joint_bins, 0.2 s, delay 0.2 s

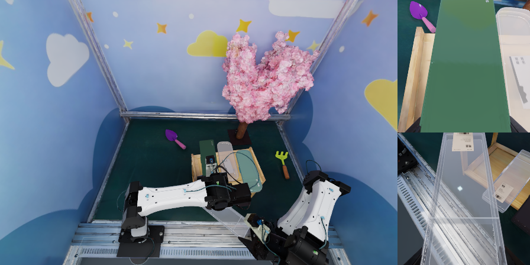R joints 143 50 45 -83 50 92, -7 -138 184, 45 61 -65, 78 -63 -5, 72. L joints -80 100 100 -84 -48 -89, 177 -3 257, 75 5 -66, 14 -99 9, 70. Camera -123 57 899, 64 -1 -77, 1 -100 2

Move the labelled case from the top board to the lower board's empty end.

112 140 124 143 132 125 159 128 129 124 132 130 128 152
